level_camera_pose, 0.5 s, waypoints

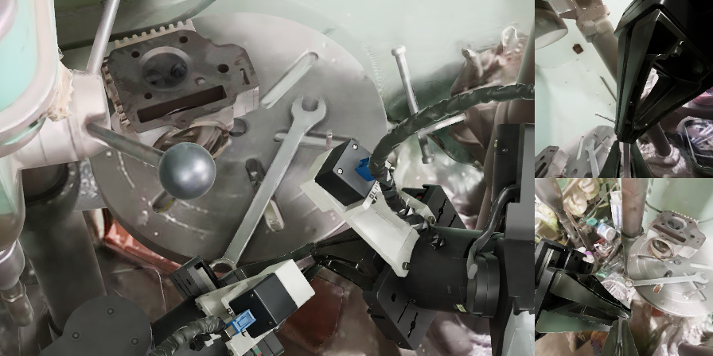R 41 751 388, -73 55 40, 48 1 88, 4. L 24 774 394, 78 1 62, 56 43 -71, 11. Camera 1386, -1 86 52, 100 1 0
R510688347427555540548501588004 L506693348578501562556543429011

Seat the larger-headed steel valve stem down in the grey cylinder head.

R510688347427556540548501588044 L506694348578501562556542429000
